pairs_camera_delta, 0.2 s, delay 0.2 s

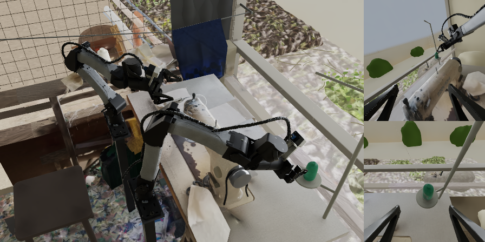R 371 131 1108, 84 7 54, 38 63 -68, 92. L -27 -125 1312, 92 18 -34, -33 82 -46, 93. Camera 1100, 0 -75 -66

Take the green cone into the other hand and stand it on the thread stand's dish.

R: position x=-1 y=-3 z=-2 rotation rx=-0.1 ry=+0.3 rz=-0.4 grip=+1 | L: position x=+0 y=+0 z=+0 rotation rx=-0.1 ry=+0.1 rz=+0.0 grip=+1
